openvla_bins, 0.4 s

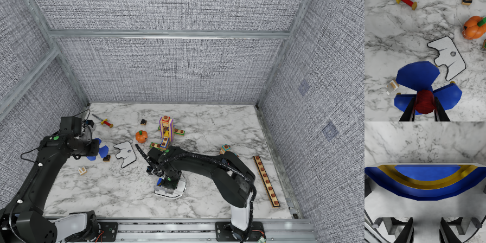R -45 285 832, 0 64 77, 29 -73 62, 31. L -387 121 796, -1 21 98, 100 1 1, 24. Camera 869, 1 -64 -77

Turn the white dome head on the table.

121 126 130 127 165 173 0 128 128 128 128 128 128 0
